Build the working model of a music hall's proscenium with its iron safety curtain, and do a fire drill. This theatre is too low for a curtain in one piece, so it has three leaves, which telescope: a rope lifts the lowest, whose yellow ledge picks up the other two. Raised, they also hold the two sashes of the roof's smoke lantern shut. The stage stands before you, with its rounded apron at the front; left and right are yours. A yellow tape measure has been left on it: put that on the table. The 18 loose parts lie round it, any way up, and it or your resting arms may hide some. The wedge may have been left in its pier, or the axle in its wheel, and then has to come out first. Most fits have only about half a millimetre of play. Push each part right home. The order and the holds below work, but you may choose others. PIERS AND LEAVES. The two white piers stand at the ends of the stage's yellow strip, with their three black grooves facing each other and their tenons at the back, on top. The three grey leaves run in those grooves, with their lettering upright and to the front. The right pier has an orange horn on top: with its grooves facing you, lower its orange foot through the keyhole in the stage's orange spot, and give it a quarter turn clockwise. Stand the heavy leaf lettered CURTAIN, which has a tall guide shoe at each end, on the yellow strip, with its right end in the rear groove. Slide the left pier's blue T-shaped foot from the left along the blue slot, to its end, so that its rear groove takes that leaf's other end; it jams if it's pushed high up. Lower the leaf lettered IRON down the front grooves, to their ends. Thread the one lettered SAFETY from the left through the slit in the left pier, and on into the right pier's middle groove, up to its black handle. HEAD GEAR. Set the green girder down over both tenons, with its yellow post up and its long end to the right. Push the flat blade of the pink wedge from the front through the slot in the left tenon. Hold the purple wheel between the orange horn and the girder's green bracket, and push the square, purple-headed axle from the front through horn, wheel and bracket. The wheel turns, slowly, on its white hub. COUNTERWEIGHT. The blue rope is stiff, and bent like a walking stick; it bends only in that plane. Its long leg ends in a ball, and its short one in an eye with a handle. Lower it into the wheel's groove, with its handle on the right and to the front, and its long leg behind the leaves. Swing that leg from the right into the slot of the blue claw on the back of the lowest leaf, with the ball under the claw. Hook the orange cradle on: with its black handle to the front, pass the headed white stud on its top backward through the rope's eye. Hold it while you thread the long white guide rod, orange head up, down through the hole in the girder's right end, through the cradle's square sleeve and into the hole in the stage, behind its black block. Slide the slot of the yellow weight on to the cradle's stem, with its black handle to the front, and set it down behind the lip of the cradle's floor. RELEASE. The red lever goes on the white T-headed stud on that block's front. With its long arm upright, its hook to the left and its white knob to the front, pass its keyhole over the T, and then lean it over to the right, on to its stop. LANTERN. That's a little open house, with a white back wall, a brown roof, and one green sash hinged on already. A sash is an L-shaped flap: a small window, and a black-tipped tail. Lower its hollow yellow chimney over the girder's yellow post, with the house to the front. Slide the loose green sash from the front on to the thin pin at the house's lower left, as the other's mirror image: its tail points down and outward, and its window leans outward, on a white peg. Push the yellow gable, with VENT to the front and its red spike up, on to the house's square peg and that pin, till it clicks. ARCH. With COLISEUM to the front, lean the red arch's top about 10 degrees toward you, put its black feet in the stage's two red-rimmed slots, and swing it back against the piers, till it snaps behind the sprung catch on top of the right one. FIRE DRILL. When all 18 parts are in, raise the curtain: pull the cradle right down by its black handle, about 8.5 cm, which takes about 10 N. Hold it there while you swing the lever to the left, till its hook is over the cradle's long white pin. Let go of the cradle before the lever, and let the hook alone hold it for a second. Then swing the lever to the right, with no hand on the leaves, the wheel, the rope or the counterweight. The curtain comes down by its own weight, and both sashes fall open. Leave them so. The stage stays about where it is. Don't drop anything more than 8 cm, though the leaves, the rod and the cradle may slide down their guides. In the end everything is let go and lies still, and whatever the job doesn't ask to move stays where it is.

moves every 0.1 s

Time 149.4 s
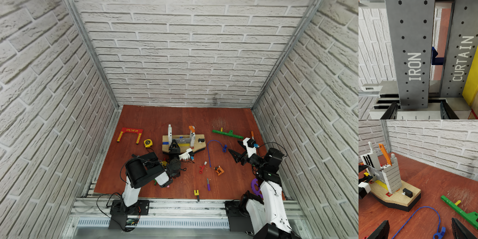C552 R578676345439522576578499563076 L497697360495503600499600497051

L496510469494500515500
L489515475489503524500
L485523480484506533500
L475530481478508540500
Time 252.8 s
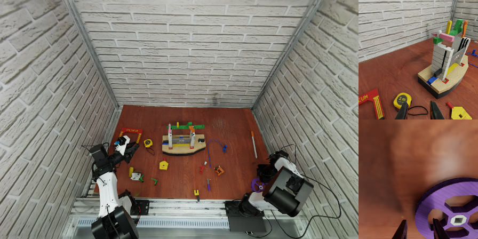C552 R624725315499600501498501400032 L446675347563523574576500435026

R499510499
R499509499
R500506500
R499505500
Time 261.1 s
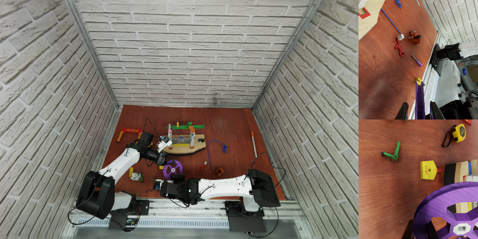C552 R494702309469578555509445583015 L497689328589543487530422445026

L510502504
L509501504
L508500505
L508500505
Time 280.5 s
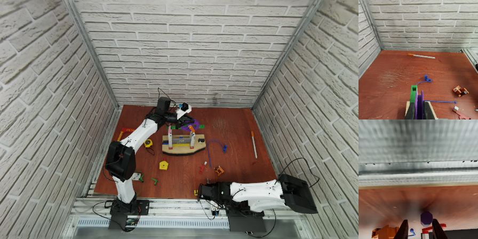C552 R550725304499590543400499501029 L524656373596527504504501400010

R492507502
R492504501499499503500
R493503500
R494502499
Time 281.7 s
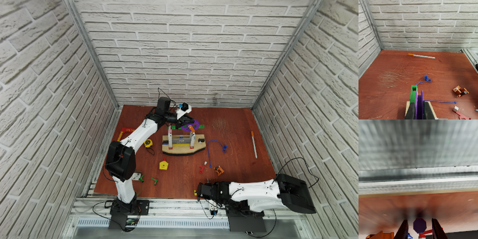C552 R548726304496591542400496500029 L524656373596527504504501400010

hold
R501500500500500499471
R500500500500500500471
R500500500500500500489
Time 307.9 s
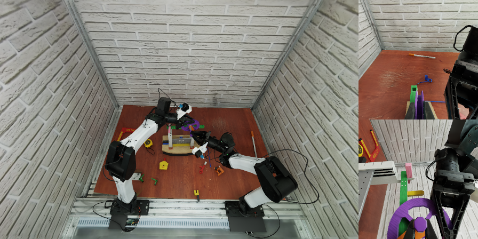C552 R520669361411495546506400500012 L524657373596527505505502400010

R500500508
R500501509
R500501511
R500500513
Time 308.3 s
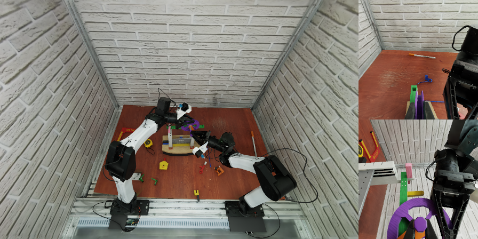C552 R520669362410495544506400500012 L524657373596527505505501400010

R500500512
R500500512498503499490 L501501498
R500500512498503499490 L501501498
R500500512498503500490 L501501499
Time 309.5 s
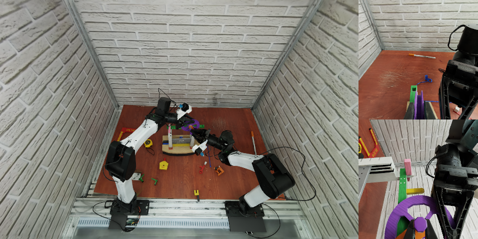C552 R520669365411495545506400501012 L524657373596527505504501400018

L500501499499501500514
hold
L499498502
L499498502
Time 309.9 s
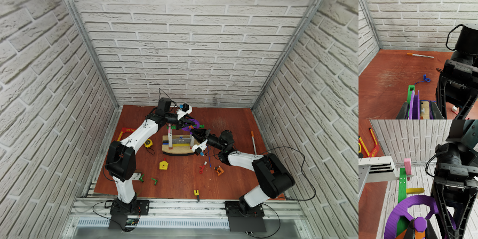C552 R520669365411495546506400501012 L524657372596527504504500400025

L500499502
hold
hold
hold
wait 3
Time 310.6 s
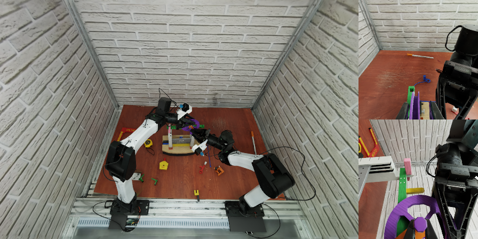C552 R520669365411495546506400501012 L525657372596527503503501400025

hold
hold
hold
hold
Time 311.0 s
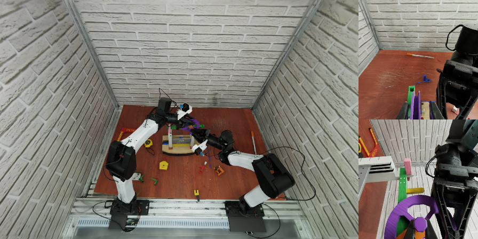C552 R520669365411495546506400501012 L525657372596527503503501400025

R500501502500501499505
R500501504
R500501506
R500501507
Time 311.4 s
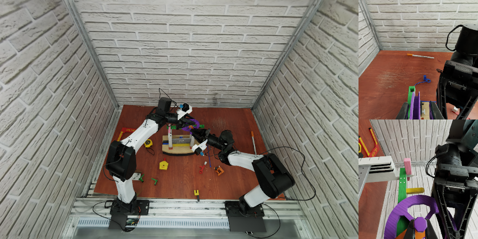C552 R520669365411496546506400501012 L525657373596527503503501400025

R500501508500500499500
R500501509
R499501511
R499501512
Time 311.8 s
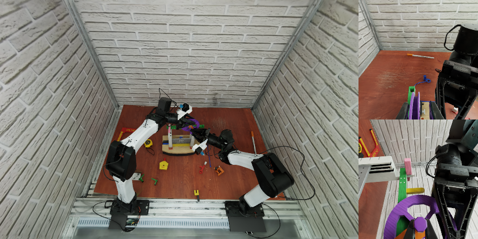C552 R520669365410496544505400501012 L525657373596527503503501400025

R499501511
R500501511
R500501511
R500500511
R500501511
R500501510
R500501510
R500500510
R500501510
R500501510
R500500510
R500500510
R500501510
R501501512499503500500
R502501513499503500500
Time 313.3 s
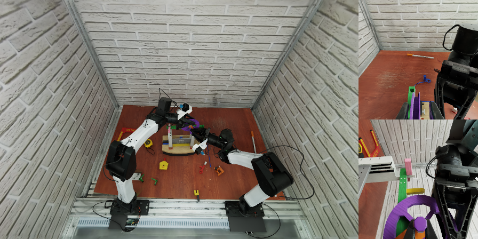C552 R519669366410496543505400501012 L525657373596527503503501400025

R500501513499503500500
R498501513499503500500
R498501512499503500500
R499501512499503500500
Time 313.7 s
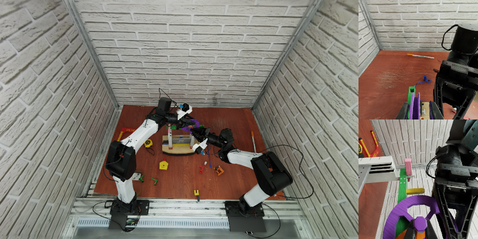C552 R519669366409496542505400501012 L525657373596527503503501400025

R499501512499504500500
R499501512499504500500
R499501512499504500500
R499501512499504500500
R499501512499504500500
R499501512499504500500
R499501512499504500500
R499501512499504500500
R499501512499504500500
R499501512499504500500
R499501512499504500500
R500500509499503500516
R500501506499502500516
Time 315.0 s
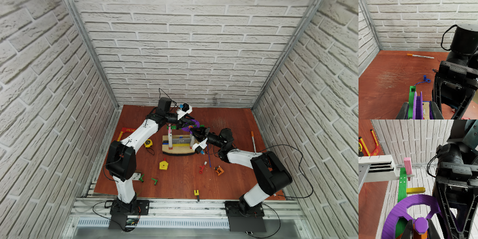C552 R519669367410496543505400501017 L525657373596527503503501400025

R500500501500500500511
R499498493502497500500
R499497493502497500500
R498498493502497500500
R498498493502497500500
R499497493502497500500
R498497493502497500500
R498497493502497500500
R499497493502497500500
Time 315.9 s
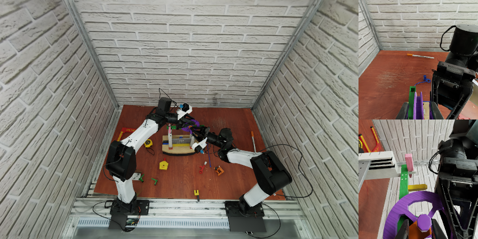C552 R520670368411497545504400503027 L525657373596527503503501400025

R499497494502497500500
R499497495502498501500
R499496496
R500495497
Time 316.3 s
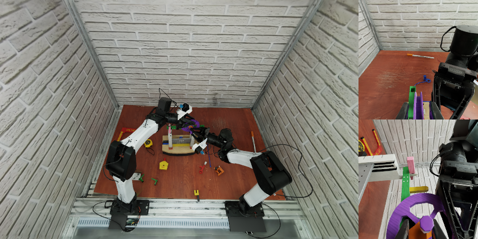C552 R519671367410497543504400503027 L525657373596527503503501400025

R500495499
R500495500
R500498500
hold
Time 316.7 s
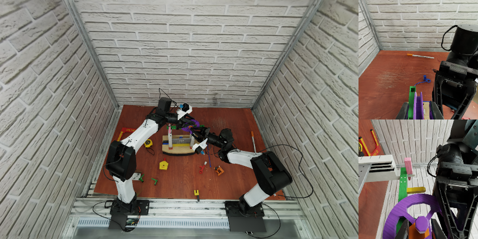C552 R519669366410496543505400501027 L525657373596527503503501400025

hold
hold
hold
R508501496
R516501492500499500500
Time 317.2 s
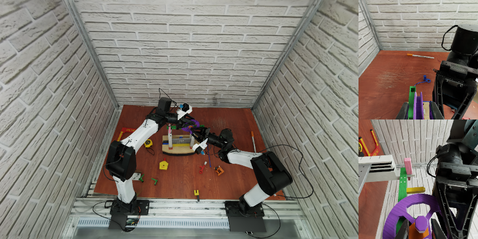C552 R520670366410496543505400501027 L525657373596527503503501400025

R522501488
R524500488
R510500486
R497500485
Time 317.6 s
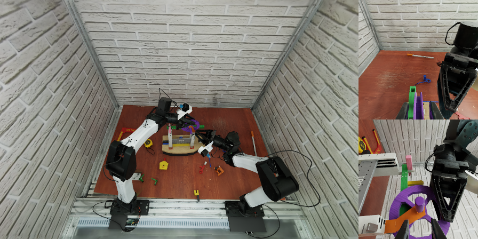C552 R527669362410495543505400499027 L525657373596527503503501400025

R492500489
R490501490
R491501493
R492502494
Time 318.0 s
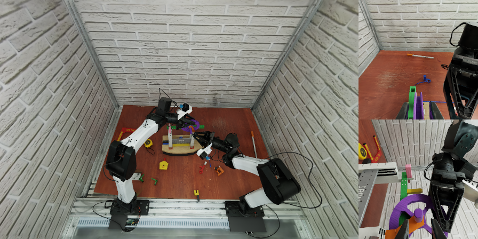C552 R524669359409495541505400499027 L525657373596527503503501400025

R493502495
R494503496
R494503496
R493504495
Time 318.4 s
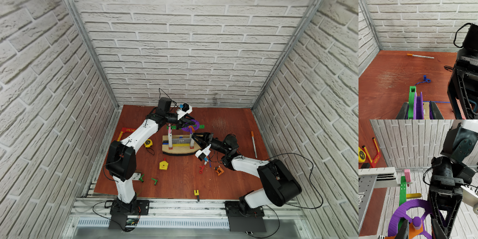C552 R522668356409494541506400499027 L525657373596527503503501400025

R495504497
R497505499498502499473
R499505502498502499473
R499506501498501498490
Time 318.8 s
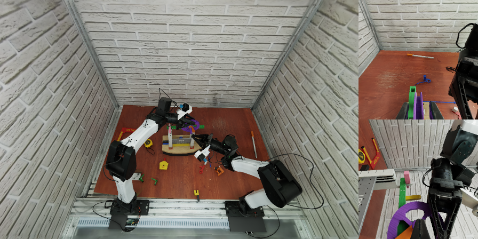C552 R521668356409494541506400499000 L525657373596527503503501400025

R499505501
R499505501
R499504501
R499503500
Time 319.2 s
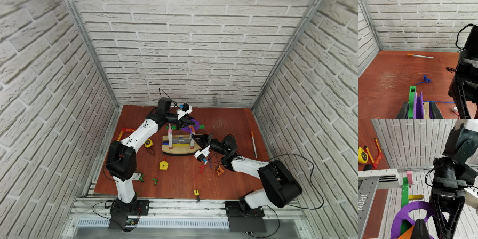C552 R521669356409495541505400500000 L525657373596527503503501400025

hold
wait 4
R500498505
R500498509
R500497509
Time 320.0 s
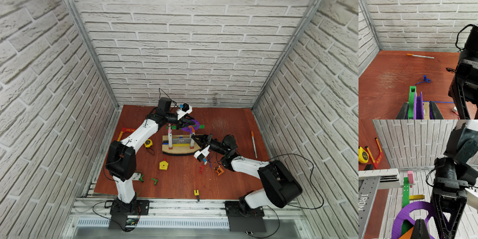C552 R521669356409496542505400500000 L525657373596527503503501400025

R500498510
R499501510
R500503511
R500503511
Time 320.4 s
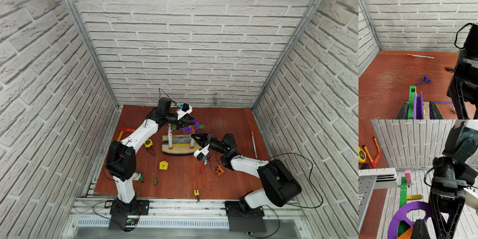C552 R520668357409495542505400499000 L525657373596527503503501400025

R501502511
R500502511
R500503511
R500503511
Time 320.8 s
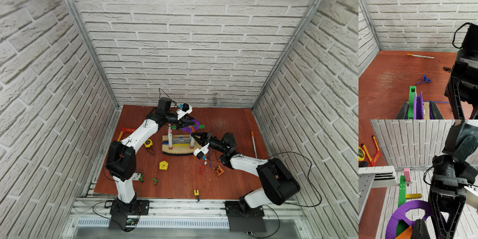C552 R520668359409495542505400499000 L525657373596527503503501400025

R501503511
R501503511
R501503510
R501503509
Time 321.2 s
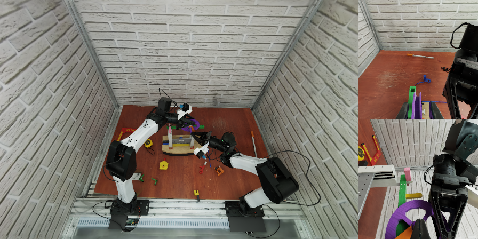C552 R520668360409495541505400499000 L525657373596527503503501400025

R501503508
R501503508
R501503506
R501502504
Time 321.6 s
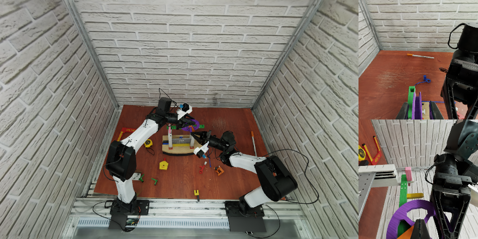C552 R520669361408496540504400500000 L525657373596527503503501400025

R501501503
R501500503
R501500503
R501500503
R501500503
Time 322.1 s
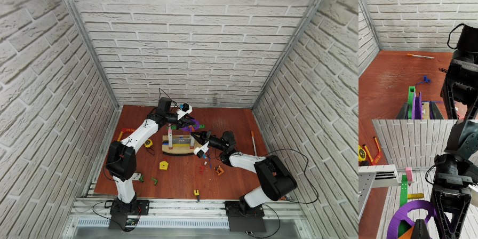C552 R520669361408496539504400500000 L525657373596527503503501400025

R501500503
R502500503
R502500503
R501500503
R501500503
R501500495
R501500489
R501500485
R501500481500500500500
R499500482
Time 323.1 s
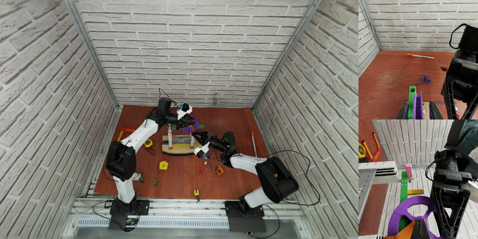C552 R521669361410496543505400500000 L525657373596527503503501400025

R497500479500496500500
R496500475500495500500
R495499472501494500500
R494498470501493500500
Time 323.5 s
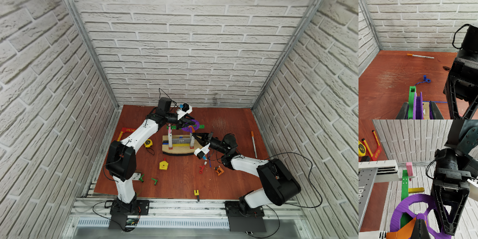C552 R522669359411496546505400501000 L525657373596527503503501400025

R494498472501493500500
R494499475501493499500
R494500478500493499500
R494501480500493499500
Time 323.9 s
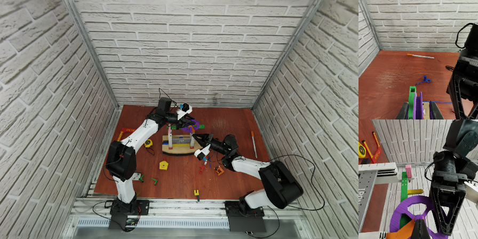C552 R522669358411496546505400501000 L525657373596527503503501400025

R494501480501493499500
R494500480501493499500
R495499482501494500500
R496499488501495500500
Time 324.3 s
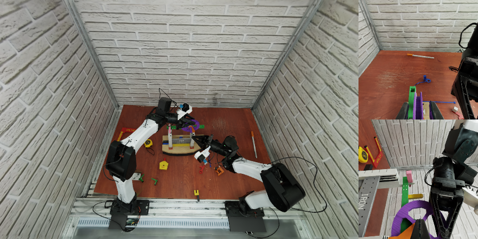C552 R522669355410496543505400501000 L525657373596527503503501400025

R498501493501497500500
R499501497
hold
hold
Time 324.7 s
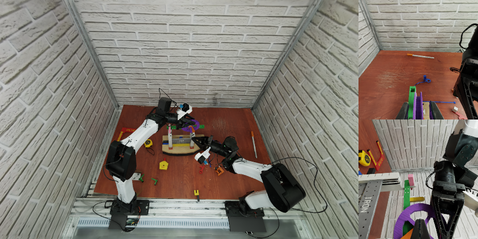C552 R521669353409497541504400501000 L525657373596527503503501400025

hold
hold
hold
hold
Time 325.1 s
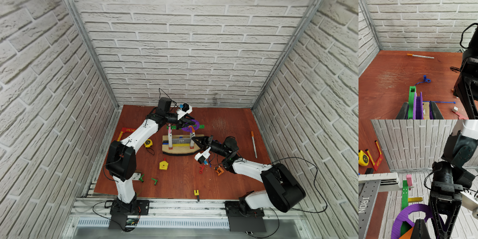C552 R521668353409495541505400500000 L525657373596527503503501400025

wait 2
R500502501
R500502501
R504513504489502498500 L489499497500501500500
R507524506478504497500 L478498493499502501500
